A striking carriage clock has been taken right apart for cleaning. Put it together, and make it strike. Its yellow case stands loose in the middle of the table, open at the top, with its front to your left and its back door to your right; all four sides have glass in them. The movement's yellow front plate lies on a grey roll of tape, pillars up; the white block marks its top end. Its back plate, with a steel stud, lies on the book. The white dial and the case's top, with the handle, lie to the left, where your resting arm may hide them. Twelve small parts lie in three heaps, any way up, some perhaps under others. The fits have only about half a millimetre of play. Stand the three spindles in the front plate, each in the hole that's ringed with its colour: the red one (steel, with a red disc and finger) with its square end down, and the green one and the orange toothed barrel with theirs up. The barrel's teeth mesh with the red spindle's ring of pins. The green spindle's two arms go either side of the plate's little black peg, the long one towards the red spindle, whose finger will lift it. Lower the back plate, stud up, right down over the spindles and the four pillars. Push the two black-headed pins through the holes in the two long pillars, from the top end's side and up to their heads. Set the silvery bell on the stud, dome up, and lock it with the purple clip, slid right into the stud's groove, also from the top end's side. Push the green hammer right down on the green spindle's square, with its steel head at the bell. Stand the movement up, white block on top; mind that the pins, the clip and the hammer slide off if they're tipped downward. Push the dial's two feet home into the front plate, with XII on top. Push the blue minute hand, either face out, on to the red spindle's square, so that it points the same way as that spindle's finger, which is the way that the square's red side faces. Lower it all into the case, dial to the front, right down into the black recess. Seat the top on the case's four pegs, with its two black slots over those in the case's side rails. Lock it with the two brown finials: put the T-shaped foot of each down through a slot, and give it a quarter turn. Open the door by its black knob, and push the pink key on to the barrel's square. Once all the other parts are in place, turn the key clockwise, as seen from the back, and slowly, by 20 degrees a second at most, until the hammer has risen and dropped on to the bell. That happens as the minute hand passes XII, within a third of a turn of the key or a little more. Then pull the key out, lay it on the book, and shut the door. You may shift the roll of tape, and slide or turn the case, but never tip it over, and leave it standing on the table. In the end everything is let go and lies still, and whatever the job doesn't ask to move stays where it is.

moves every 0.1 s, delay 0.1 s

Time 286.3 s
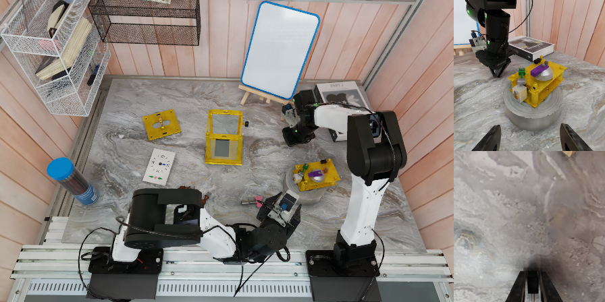C557 R565708394490596526594501535012 L552679325558516580581499441056

R501502497
R501502497
R501502497
R501502497499500500488
R501502497499500500488
R501502497499500499492
R501503497499500499492
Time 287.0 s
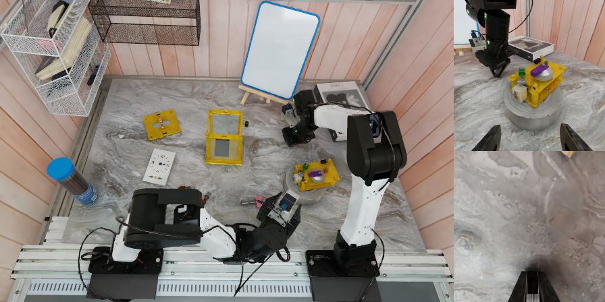C557 R565708394490596526594501535009 L552679325558516580581499441056

R502502497499500499492
R502503497
R502503497
R501503497
R501503497
R502503497
R502502497
R501502497
R501503497
R502502497
R502503497
R502503497
R502502497
R501502497
R501499497 L502503496500498500500
R501496497 L503505491499496501500
R502487496 L503509484498489501500
R502478496 L503515479498483501500
R501473498 L499516480499481502500
R501468499 L492516484501482503500
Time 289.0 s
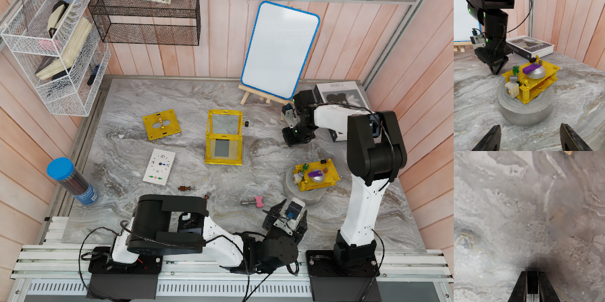C557 R565708393490596525594501535009 L555679319553517583584497446056

R499468503 L487513494502486503500
R498469507504500502492 L488509501502489503500
R494459503505494502492 L491508504502493502500
R490448498506489502492 L495506504501495502500
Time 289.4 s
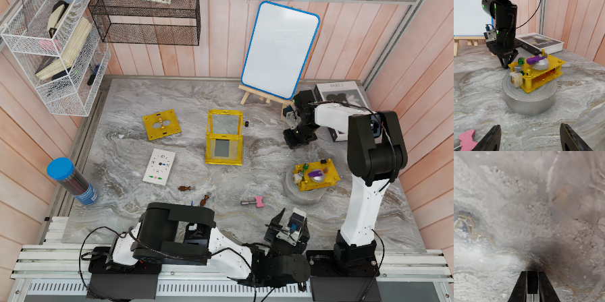C557 R566708390492598519594501535009 L554681316544517588590498456056

R483431480506474501492 L497505502501496502500
R477419463505461501492 L497505502501497502500
R474420444503448502492 L498505502501498502500
R475430429501441502492 L498504501
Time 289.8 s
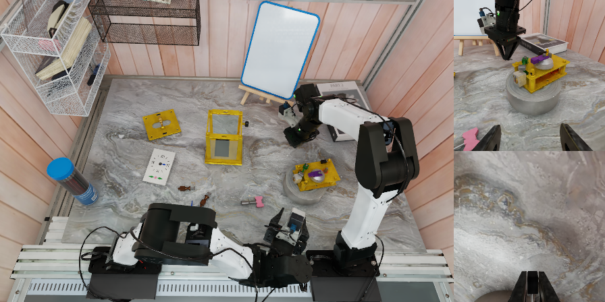C557 R562693383489598519583498555009 L553682316542516589591499458056

R480452416499436503492 L499502501
R485471406497432503492
R489493405498432504492
R491505410500432507492
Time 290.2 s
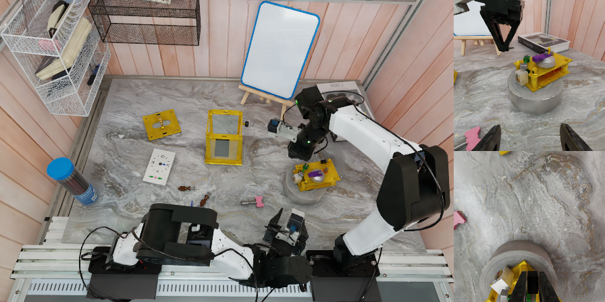C557 R556681355480598507530499595009 L553683316541516590591500459056

R493507437501449508492
R493501464502465508492
R496497490503481508492
R500497498503490507492
